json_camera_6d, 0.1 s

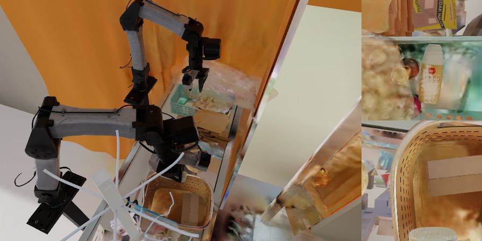R -5 170 720, 28 71 65, -20 71 -68, 32. L 65 -140 1014, 3 85 53, -91 -20 36, 45. Camera 820, 0 -64 -77
{"right": {"position": [-0.005, 0.170, 0.720], "rotation": [0.940, -0.059, -0.336, -0.199, 0.705, -0.680], "gripper": 0.032}, "left": {"position": [0.065, -0.140, 1.014], "rotation": [-0.412, 0.492, -0.767, -0.911, -0.196, 0.363], "gripper": 0.045}}

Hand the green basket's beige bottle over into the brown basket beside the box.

{"right": {"position": [-0.010, 0.184, 0.710], "rotation": [0.955, -0.049, -0.294, -0.193, 0.649, -0.736], "gripper": 0.020}, "left": {"position": [0.048, -0.142, 1.032], "rotation": [-0.457, 0.491, -0.742, -0.889, -0.266, 0.371], "gripper": 0.045}}
